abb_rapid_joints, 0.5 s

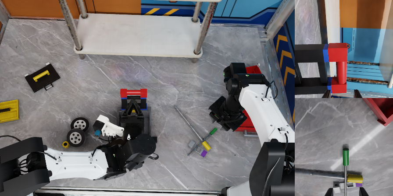R joints 1 91 66 -68 -4 47, 258 -289 84, -6 6 -100, -73 -69 1, 32. L joints -69 103 48 33 -70 -111, 287 -6 149, 99 3 -14, 14 0 99, 28. Camera -43 -40 890, 43 -1 -90, 2 -100 2
T_ROB_R: MoveAbsJ [1.0,91.2,66.5,-68.4,-3.6,47.3], vmax, fine, tool0;
T_ROB_R: g_MoveTo 31.8;
T_ROB_L: MoveAbsJ [-69.2,103.3,47.9,32.9,-69.8,-111.0], vmax, fine, tool0;
T_ROB_L: g_MoveTo 27.5;

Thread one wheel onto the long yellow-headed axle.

T_ROB_R: MoveAbsJ [0.3,93.8,61.7,-62.4,-4.9,46.6], vmax, fine, tool0;
T_ROB_R: g_MoveTo 33.3;
T_ROB_L: g_MoveTo 28.1;
